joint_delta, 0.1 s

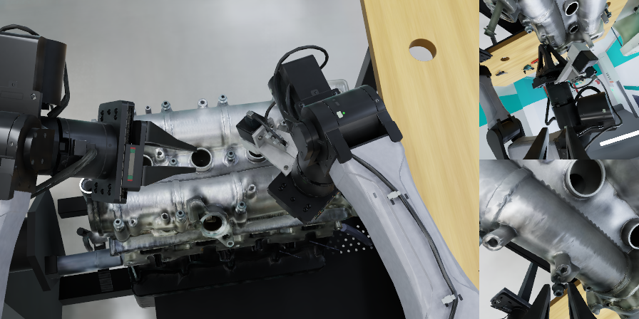R joints 22 102 108 -88 1 -26, 318 -98 215, 10 4 -99, 74 -67 5, 19. L joints -8 92 113 -83 56 -94, 299 51 371, 15 -85 -51, 91 -8 40, 19. Camera 0 2 987, 44 -2 -90, -1 -100 1

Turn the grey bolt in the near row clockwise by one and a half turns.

R500500500500500500488 L500500500500500500501
